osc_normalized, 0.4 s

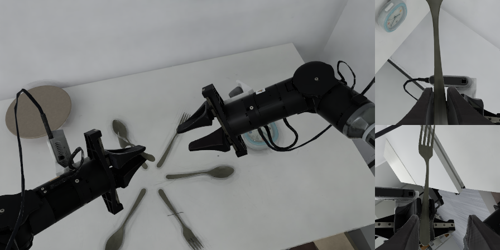R 284 -31 277, 8 89 -45, -50 -36 -79, 35. L 276 66 268, 46 -82 -34, 63 2 78, 10. Camera 13 44 770, 51 -13 -85, -25 -97 0

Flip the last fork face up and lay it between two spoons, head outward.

[0.012, -0.036, 0.028, 0.053, 0.135, -0.102, 0.21, -0.002, -0.088, 0.042, -0.131, 0.116, -0.002, 1.00]
